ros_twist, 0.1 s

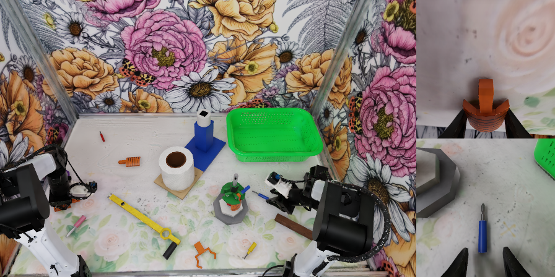R 293 -294 27, 39 60 -70, 85 -53 2, 41. L 288 468 16, -9 25 -97, -96 -29 1, 43. Camera -145 -50 876, 65 -1 -76, -2 -100 0

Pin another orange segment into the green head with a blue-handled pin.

right_twist: {linear: {x: -0.013, y: 0.018, z: -0.010}, angular: {x: 0.03, y: 0.04, z: 0.02}}
right_gripper: {position: 0.041}
left_twist: {linear: {x: 0.000, y: 0.000, z: 0.000}, angular: {x: 0.00, y: 0.00, z: 0.00}}
left_gripper: {position: 0.000}
